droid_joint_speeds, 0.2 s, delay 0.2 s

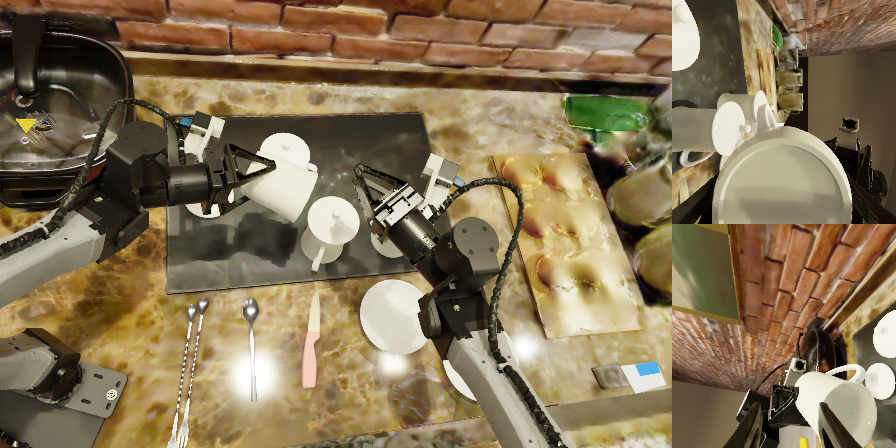R joints 26 80 52 27 -29 75, 357 -42 316, 56 83 -1, 20 -15 -97, 42. L joints -16 76 42 20 40 -76, 346 100 240, 54 -82 -18, 3 -20 98, 79. Camera 1 14 862, 45 -7 -89, 25 -95 20

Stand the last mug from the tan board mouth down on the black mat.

[0.05, 0.11, 0.40, -0.65, 0.10, -0.73, 0.55, -0.06, 0.04, 0.17, -0.67, -0.15, 0.85, 0.59]
